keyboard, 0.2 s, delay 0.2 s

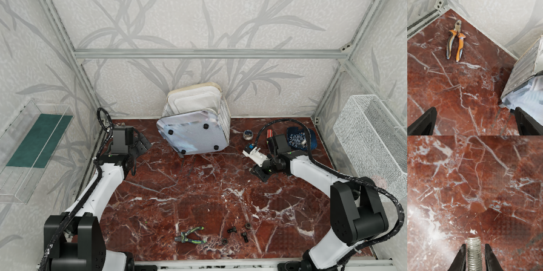R 207 818 486, -38 86 35, 68 0 74, 20. L -268 710 530, -11 65 75, 80 -39 45, 89. Camera 904, 0 77 64, 100 0 0

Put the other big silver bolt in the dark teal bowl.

R> d47 w34 e12 x20 L> d11 r16 w9 k3 q3 l8 x1
